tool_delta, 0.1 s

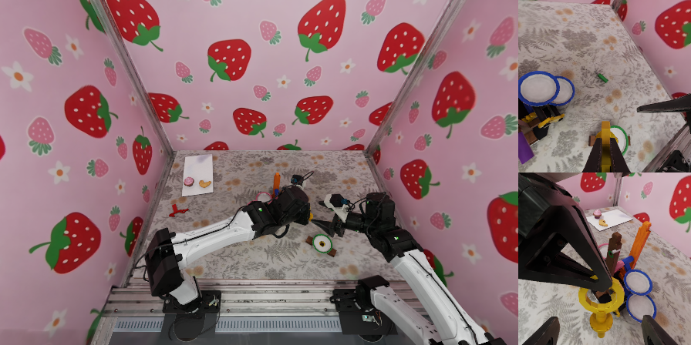R 201 642 345, -80 38 47, 48 -9 87, 71. L 153 641 367, 60 59 53, 79 -38 -48, 8. Camera 886, -1 78 63, 100 1 0

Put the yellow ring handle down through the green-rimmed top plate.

R498499499500499501501 L500500500500500500492
